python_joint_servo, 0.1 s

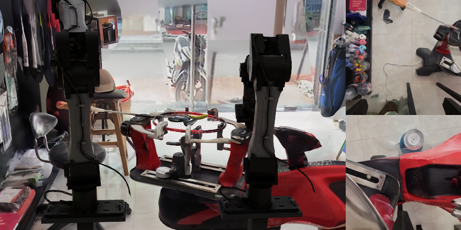R joints -8 82 59 -44 3 -1, 321 -276 1048, 36 -9 -93, -14 -99 4, 0. L joints 12 76 99 -84 6 11, 275 275 1250, 49 1 -87, 1 -100 -1, 92. Camera -967 62 1501, 95 -6 -29, -6 -100 1
right.servo_j([-0.143, 1.439, 1.025, -0.768, 0.051, -0.018])
right.gripper.move(0.000)
left.servo_j([0.212, 1.322, 1.721, -1.458, 0.104, 0.190])
left.gripper.move(0.092)

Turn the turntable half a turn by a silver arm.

right.servo_j([-0.144, 1.296, 0.918, -0.861, 0.002, -0.050])
